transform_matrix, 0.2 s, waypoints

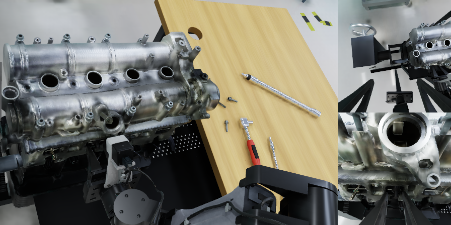R 277 28 98, 97 16 -19, 17 -99 2, 32. L 270 274 307, 44 -2 -90, 0 -100 2, 92. Camera 1 214 740, 44 -44 -78, -22 -90 38
right matrix: 0.183 0.167 0.969 0.277 0.048 -0.986 0.161 0.028 0.982 0.017 -0.189 0.098; gripper: 0.032
left matrix: 0.899 -0.002 0.438 0.270 0.006 -1.000 -0.018 0.274 0.438 0.019 -0.899 0.307; gripper: 0.092

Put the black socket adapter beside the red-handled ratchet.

right matrix: 0.183 0.167 0.969 0.277 0.048 -0.986 0.161 0.028 0.982 0.017 -0.188 0.099; gripper: 0.000
left matrix: 0.899 -0.003 0.438 0.270 0.006 -1.000 -0.018 0.274 0.438 0.019 -0.899 0.308
